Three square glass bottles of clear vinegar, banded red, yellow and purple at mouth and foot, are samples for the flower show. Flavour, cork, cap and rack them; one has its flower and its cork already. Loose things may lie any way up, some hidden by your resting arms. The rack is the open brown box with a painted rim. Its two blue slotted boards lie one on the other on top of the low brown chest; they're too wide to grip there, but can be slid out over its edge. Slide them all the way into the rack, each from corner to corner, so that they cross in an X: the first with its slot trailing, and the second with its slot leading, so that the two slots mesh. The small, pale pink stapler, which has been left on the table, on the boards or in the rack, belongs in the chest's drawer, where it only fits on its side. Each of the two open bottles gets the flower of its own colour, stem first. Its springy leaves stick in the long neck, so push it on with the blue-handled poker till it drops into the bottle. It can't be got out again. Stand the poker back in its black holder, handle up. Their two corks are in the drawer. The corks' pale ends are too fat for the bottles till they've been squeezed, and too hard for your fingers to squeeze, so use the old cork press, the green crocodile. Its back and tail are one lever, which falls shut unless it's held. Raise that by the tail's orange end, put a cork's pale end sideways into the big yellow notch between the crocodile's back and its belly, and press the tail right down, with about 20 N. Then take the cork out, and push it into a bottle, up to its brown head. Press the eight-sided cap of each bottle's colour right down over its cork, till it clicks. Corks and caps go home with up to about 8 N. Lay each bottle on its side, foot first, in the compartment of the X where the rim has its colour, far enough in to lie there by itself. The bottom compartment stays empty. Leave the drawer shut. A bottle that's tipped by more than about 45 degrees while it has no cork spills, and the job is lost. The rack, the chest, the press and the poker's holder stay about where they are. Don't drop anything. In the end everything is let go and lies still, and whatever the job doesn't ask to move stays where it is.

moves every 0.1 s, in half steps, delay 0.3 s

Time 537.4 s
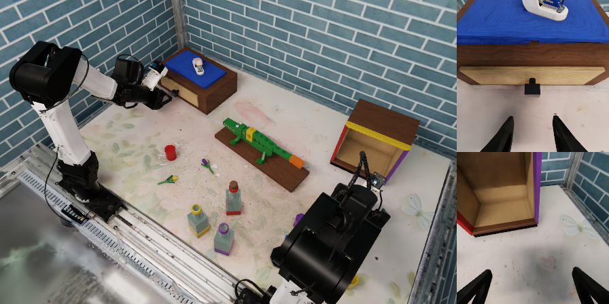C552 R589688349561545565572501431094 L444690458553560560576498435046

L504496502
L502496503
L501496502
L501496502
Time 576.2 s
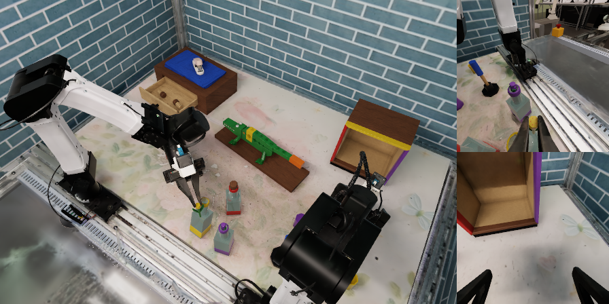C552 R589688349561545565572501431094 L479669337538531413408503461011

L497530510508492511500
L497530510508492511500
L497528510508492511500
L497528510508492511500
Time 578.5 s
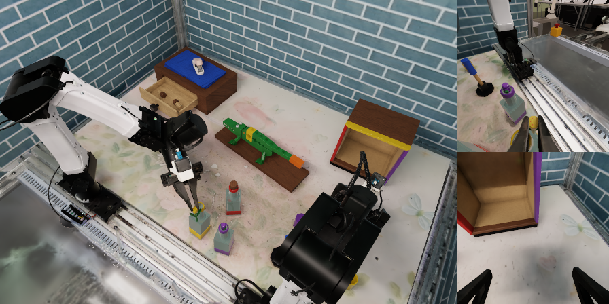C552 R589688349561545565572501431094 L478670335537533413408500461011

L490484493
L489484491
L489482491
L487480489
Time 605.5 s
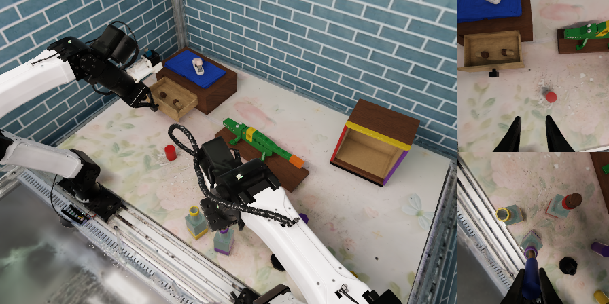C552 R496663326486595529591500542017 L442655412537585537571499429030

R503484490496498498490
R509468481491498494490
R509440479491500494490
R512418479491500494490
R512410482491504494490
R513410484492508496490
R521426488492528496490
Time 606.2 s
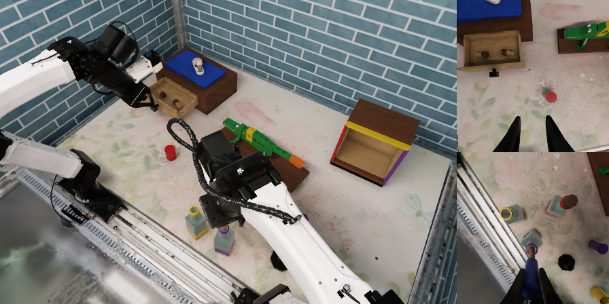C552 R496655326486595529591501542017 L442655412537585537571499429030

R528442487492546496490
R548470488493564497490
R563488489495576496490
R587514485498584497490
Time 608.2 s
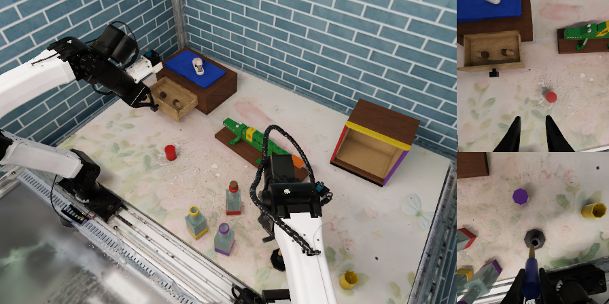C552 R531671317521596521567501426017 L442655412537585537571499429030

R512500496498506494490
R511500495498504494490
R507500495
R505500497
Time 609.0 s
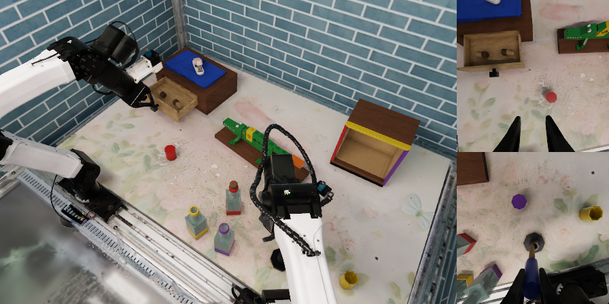C552 R533671318524595522566501425017 L442655412537585537571499429030

hold
hold
hold
hold
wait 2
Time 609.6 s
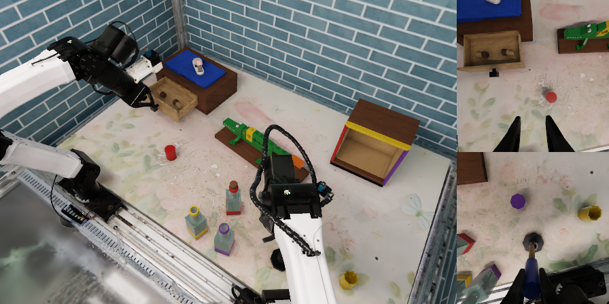C552 R533671317524595521566500425017 L442655412537585537571499429030

R499504498
R498508497
R498508497
R498502501
R499496506
R499496506
R499496506
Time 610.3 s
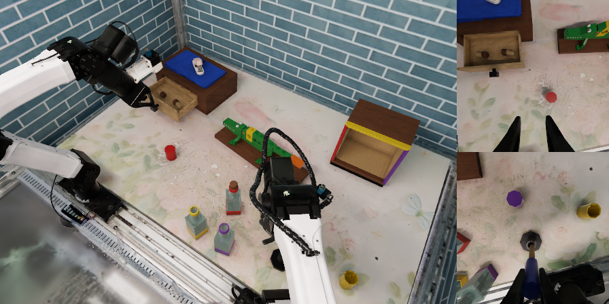C552 R533672316524595519565498424017 L442655412537585537571499429030

R499496506
R499496506
R499496506
R499498506
R499498506
R498498504
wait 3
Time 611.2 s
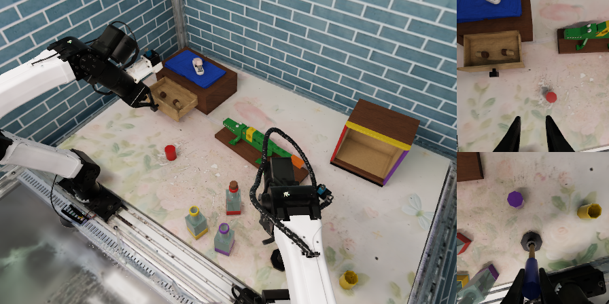C552 R533672316524595520565499424017 L442655412537585537571499429030

R500500503
R500502503
R501504504503500500490
R500508503
R500514500
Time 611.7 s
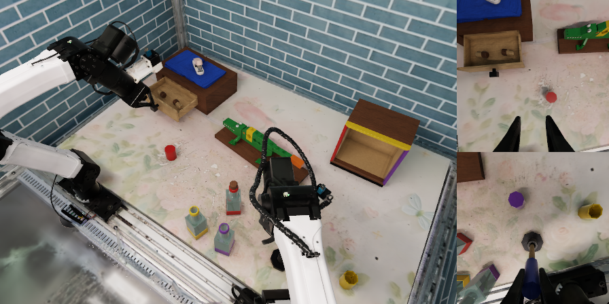C552 R533672317524595521565500424017 L442655412537585537571499429030

R501520494497500500490
R501518494
R499516496
R500514497
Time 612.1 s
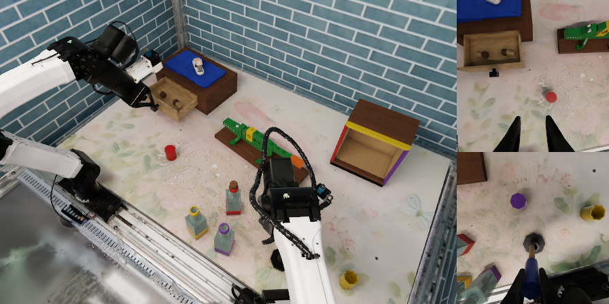C552 R533672317524594522565501424017 L442655412537585537571499429030

R500512497
R500512497
R500512497
R500512497
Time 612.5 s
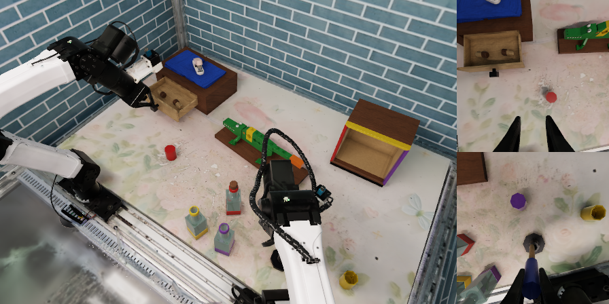C552 R533673317524594524565502424017 L442655412537585537571499429030

R500512497
R500512497
R500512497
R500512497
R500512497
R500512497
R500504493
R500496490493500500490
R501488494
R500478497496500501490
R500478497
R499480496
R499484496
R501486494
R499484496
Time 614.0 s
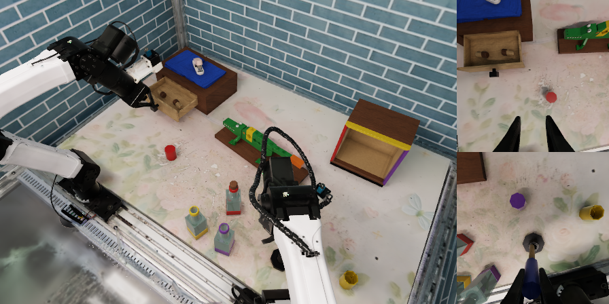C552 R533672317524595521565500424017 L442655412537585537571499429030

R500484497
R500488497
R500494497
hold
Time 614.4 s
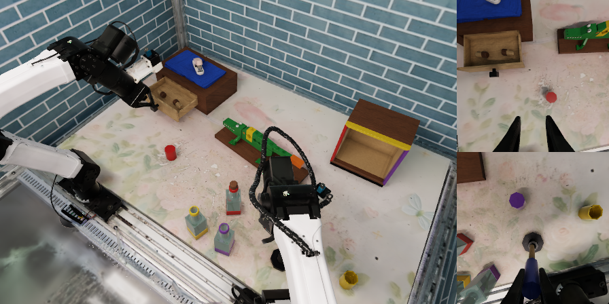C552 R533671317525595521565500424017 L442655412537585537571499429030

hold
hold
hold
hold
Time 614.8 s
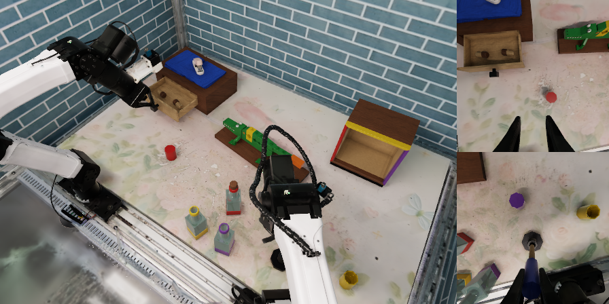C552 R533670316525595520565499424017 L442655412537585537571499429030

R501502502
R501506502
R503510500
R502512499
R500514500
R499518498
R497522500501500502490
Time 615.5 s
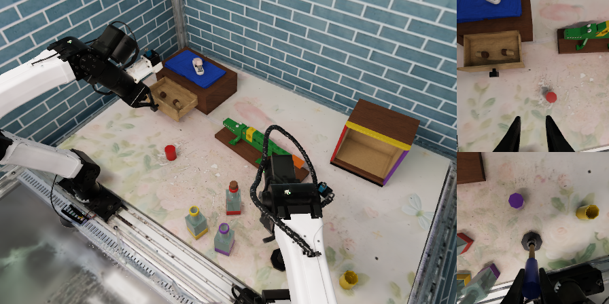C552 R533670316525595520565499424017 L442655412537585537571499429030

R498522501
R497524500
R499528498
R498526497
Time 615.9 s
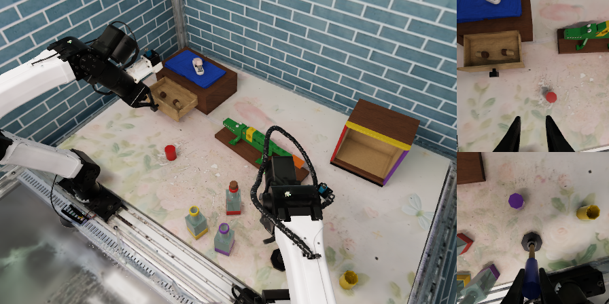C552 R533671316525595521565500424017 L442655412537585537571499429030

R499520498
R500514500
R500514500
R499514498
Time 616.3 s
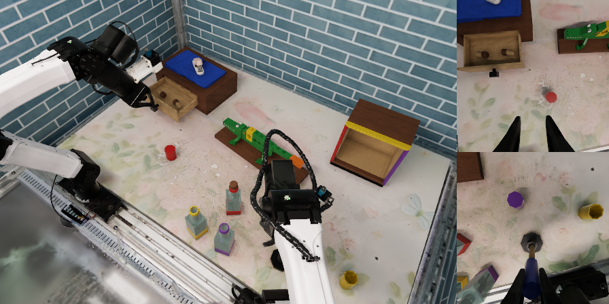C552 R533673316524595521565500424017 L442655412537585537571499429030

R499514498
R499510498
R500506500
hold
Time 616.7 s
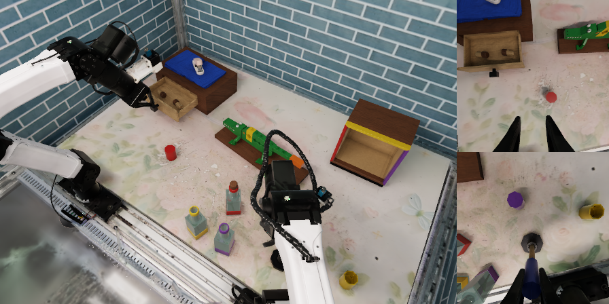C552 R533674316524595521565501424017 L442655412537585537571499429030

hold
hold
hold
hold
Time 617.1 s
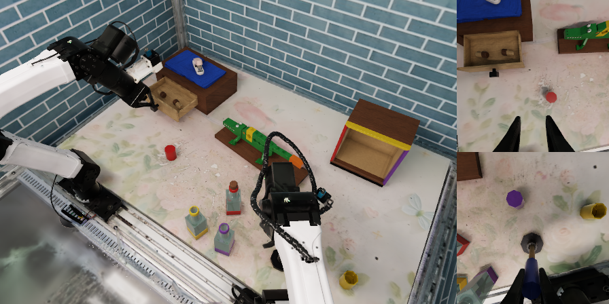C552 R533675316524595521565501424017 L442655412537585537571499429030

R498508504 L502502523502486496500
R499518508502498499490 L502506545503474493500
R498526504500498497490 L501520578500450493500
R497526500499500498490 L497534603497430495500
R498516501 L492548616492410496500
R500506500 L489548623492396496500
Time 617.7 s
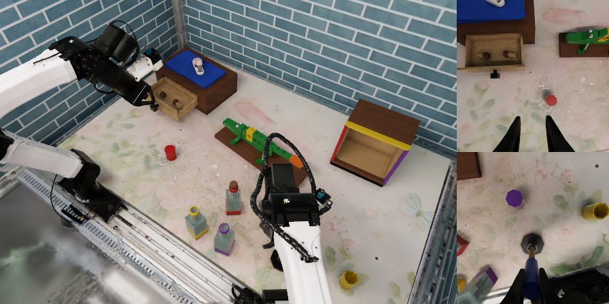C552 R533677316524595521565501424017 L443655415537584539575498434030

R500502500499500498518 L488538621494388495500
R500500500499500498518 L487532617495384496500
R497488490496502498514 L485532606494382499500
R494474477493504497500 L480538596491382501500
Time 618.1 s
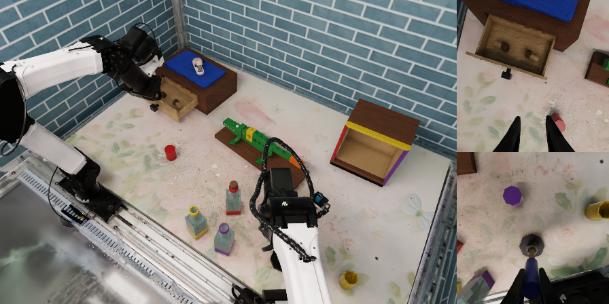C552 R533679316524595521565500424020 L443667432515589543597495475030

R491460477493502497500 L476542581489388505500
R492448481496500498500 L470546568486394508500
R490444485495484496500 L471544552487414509500
R487446485490468497500 L471544538489432508500
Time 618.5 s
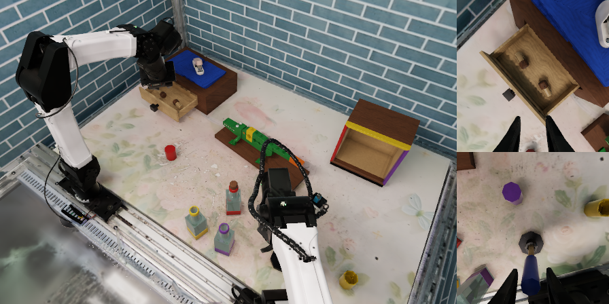C552 R532679315523595519566499425034 L445672448497591542597493522030

R478434486488440496500 L467542516491460511500
R472424488487418499500 L463538504492480513500
R471422508490400500500 L467526494493492515500
R475430523491392501500 L470518492493496515500
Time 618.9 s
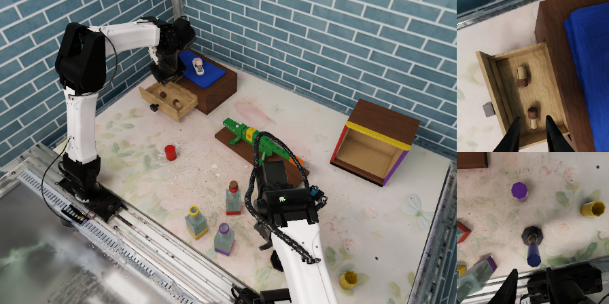C552 R530671314522595521573498431034 L446679460484593534581493558030

R491444553493388500505 L473518490493496515500
R501456578493386497505 L473518490493498515500
R514474603494390499505 L473518490493498515500
R520482621500396500500 L473518490492498513500
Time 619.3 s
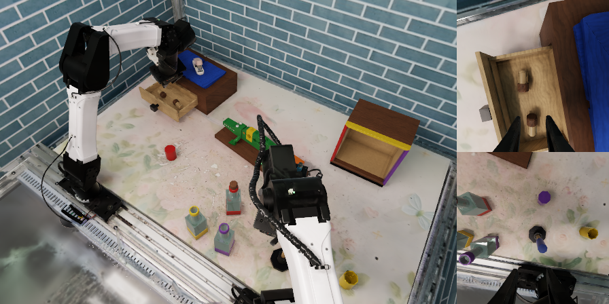C552 R527658318510596528596497473036 L445680461483593533578493562030

R529494634503406500500 L476518487492498513500
R534500638503412500500 L479514488493498510500
R537508638503420500500 L487510489495498506500
R541516637503426500500 L491504491
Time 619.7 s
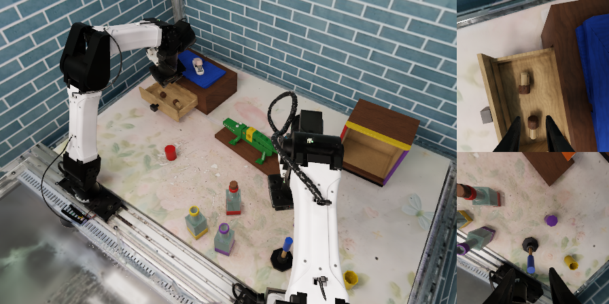C552 R532657332500598521599497513040 L444681461480593532578495563030

R542530632501432502500 L497502495
R543536626500438503500
R542540610501448504500
R537544594501456504500
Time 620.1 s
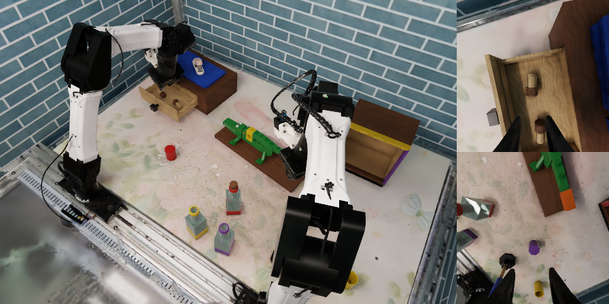C552 R540661355493598517588498547040 L442683460477593530578499563030

R528540566501468504500
R522536551502476503500
R505532528501486504500
R492530513499492506500
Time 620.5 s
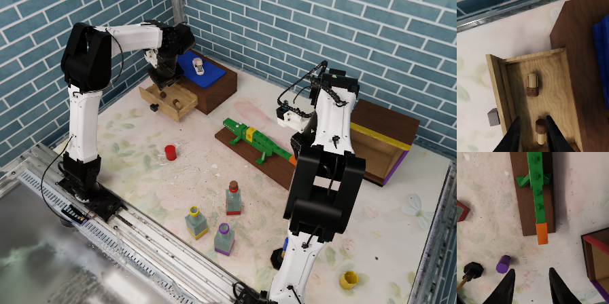C552 R549670375490599513573499568040 L442683460477593530577499563030

R489520505497496507500
R487516499497498507500
R488514496496498508500
R487512495496498508500
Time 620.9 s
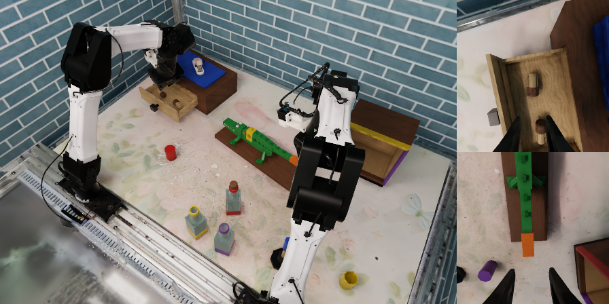C552 R551674378490599514570497571040 L442683460477593530577499563030

R488510494496498508500
R488510494496498508500
R489510495495498506500
R491508494496500505500
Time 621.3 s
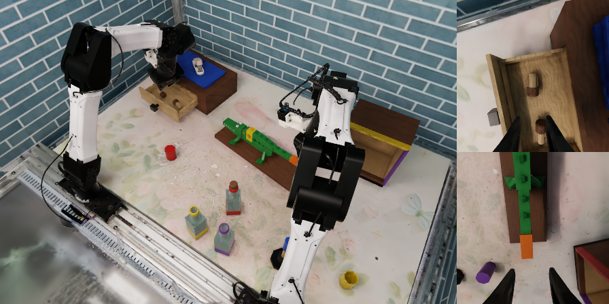C552 R551675379489598514570497571040 L442683460477593530577499563030

R495506493
R498500494
hold
hold
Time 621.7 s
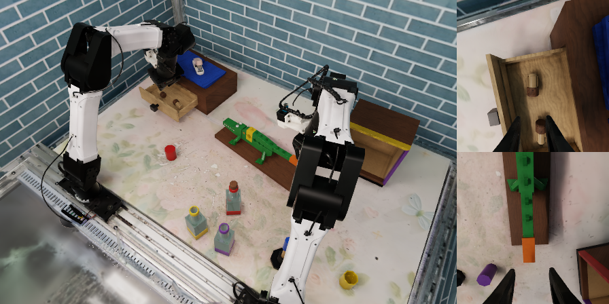C552 R550676378487598513570499572040 L442683460477593530577499563030

hold
R502508503 L501512512502500499500
R503518508503500498500 L501526522505502497500
R501530509 L496544525
R501540512 L494558526
R502536516505500497500 L496556525502502499500
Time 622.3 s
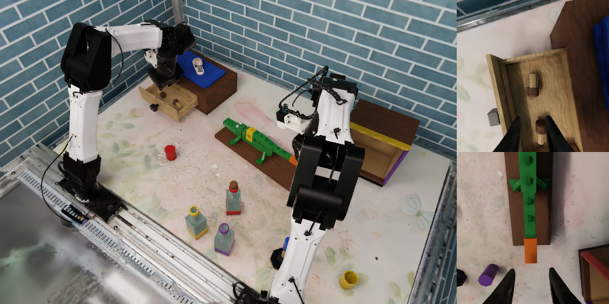C552 R549677378486598513570500572040 L442683460477592530577499564030

R501536519507500495500 L499550523
R499536516503500498500 L500542517500504500500
R495536511 L498538511498504501500
R495524511 L501528509
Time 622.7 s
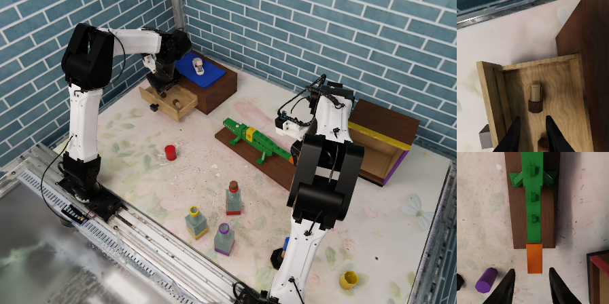C552 R549682377486598511570502572040 L439690462476592530576499565030

R497514510 L503522508
R499504513 L505514507
R500502514 L505512507
R500502510 L503512505
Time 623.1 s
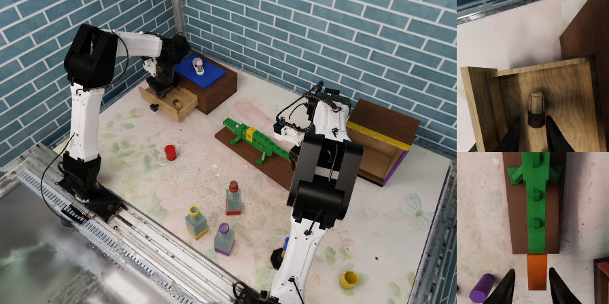C552 R548687377486598510569503572040 L438694463475592529576500565030

R500502510 L503512505
R499502508 L502510503
R501502504 L503508500
L503504500
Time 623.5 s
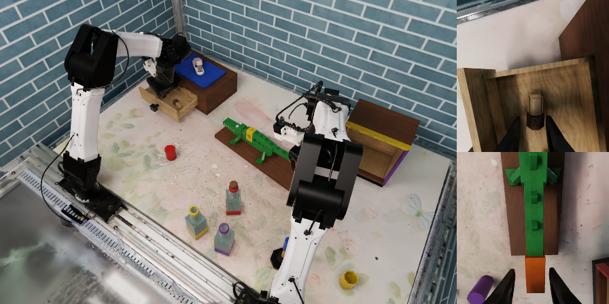C552 R548687377486598512569501572040 L438695464476592530576499565030

R503504500
hold
R502504499
hold
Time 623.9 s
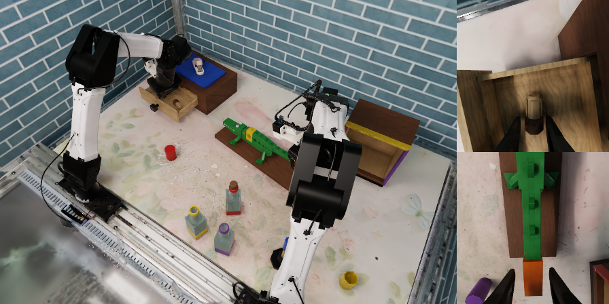C552 R548687378486598513569500572040 L439696464476592530577500564030

hold
hold
R502500499497500500474 L500498500500500500479
R502500499497500500474 L500498500500500500479
R502498499497500500485 L500498500500500500489
